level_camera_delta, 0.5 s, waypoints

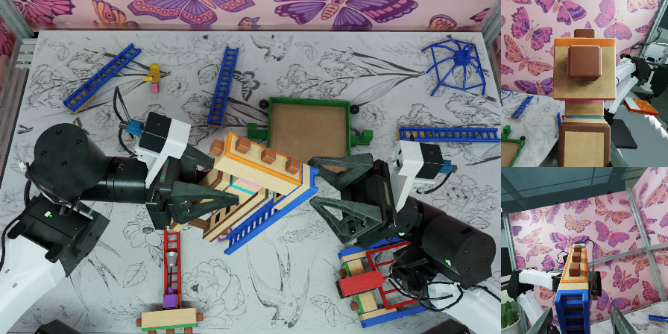R 82 491 194, -86 -48 17, 5 25 97, 54. L -26 500 192, 100 -3 -8, -8 -21 -97, 31. Camera 866, 0 92 40, 100 0 0

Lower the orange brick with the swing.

R500499500500500500501 L502498506498499501469
